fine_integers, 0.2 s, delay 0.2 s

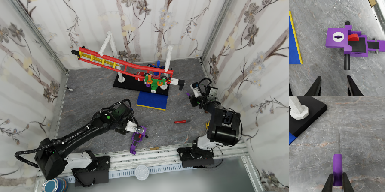R 351 -358 65, 69 24 -69, 33 -95 0, 14. L 171 64 125, 15 -34 -93, -85 44 -30, 40. Camera -129 -4 961, 50 -3 -86, -10 -99 -2
35143,-35771,6463,-27297,-4560,-11782,1443,17147,6443,12523,15346,-26314,5880,3971

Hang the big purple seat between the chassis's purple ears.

35132,-35768,6461,-27301,-4571,-11757,128,15162,7822,10995,15409,-25998,4149,4074
